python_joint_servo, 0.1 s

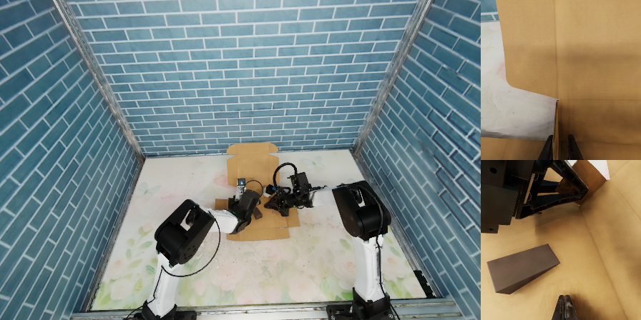R joints 17 123 67 0 -46 -48, 409 -60 16, 17 81 -57, 98 -21 1, 0. L joints -41 121 65 18 -39 -21, 448 57 41, 86 8 -50, 6 -100 -5, 13. Camera -115 43 857, 69 0 -72, -3 -100 -3
right.servo_j([0.290, 2.140, 1.176, 0.000, -0.805, -0.830])
right.gripper.move(0.000)
left.servo_j([-0.715, 2.120, 1.127, 0.311, -0.678, -0.368])
left.gripper.move(0.013)

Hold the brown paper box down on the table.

right.servo_j([0.291, 2.141, 1.184, -0.027, -0.786, -0.831])
left.servo_j([-0.677, 2.094, 1.281, -0.118, -0.543, -0.491])
left.gripper.move(0.014)
